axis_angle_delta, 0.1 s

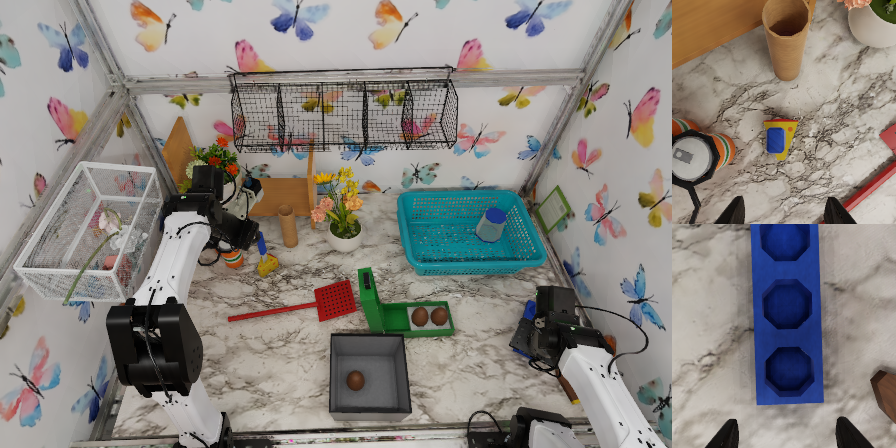R 198 -376 70, 35 -26 -90, -57 -82 2, 52. L 427 264 203, 46 -25 -85, -50 -87 -1, 45. Camera -132 63 886, 65 -1 -76, -2 -100 -1

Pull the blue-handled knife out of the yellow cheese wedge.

right position: 0.7 -0.2 0.5; rotation: 0.01 -0.75 0.67 4.6; gripper: 5.1
left position: 0.2 1.0 -0.8; rotation: 0.54 0.79 0.28 3.6; gripper: 4.4
